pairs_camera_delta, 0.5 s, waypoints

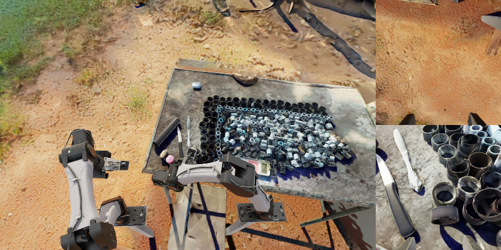R 10 175 949, 27 -34 90, 93 35 -15, 46. L -335 176 822, 2 35 94, -2 94 -35, 51. Camera 955, 0 -55 -83

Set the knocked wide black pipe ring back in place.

R: position x=+5 y=+2 z=+2 rotation rx=+1.3 ry=+4.0 rz=-3.5 grip=-1 | L: position x=+0 y=+0 z=+0 rotation rx=+0.0 ry=+0.1 rz=+0.0 grip=+1
